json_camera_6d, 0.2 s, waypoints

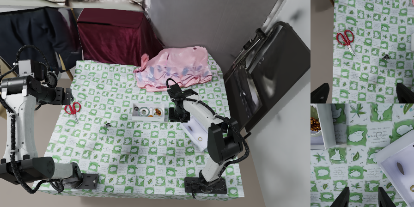R 118 91 943, -2 48 88, 100 5 -1, 40. L -407 -21 763, 0 12 99, 100 1 0, 94. Camera 932, 3 -55 -83
{"right": {"position": [0.118, 0.091, 0.943], "rotation": [0.043, -0.878, 0.477, 0.999, 0.046, -0.005], "gripper": 0.040}, "left": {"position": [-0.407, -0.021, 0.763], "rotation": [0.014, -0.993, 0.118, 1.000, 0.014, -0.004], "gripper": 0.094}}

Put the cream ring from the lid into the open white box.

{"right": {"position": [0.149, 0.114, 0.942], "rotation": [0.222, -0.832, 0.509, 0.975, 0.196, -0.106], "gripper": 0.040}, "left": {"position": [-0.407, -0.021, 0.763], "rotation": [0.014, -0.993, 0.118, 1.000, 0.014, -0.004], "gripper": 0.094}}
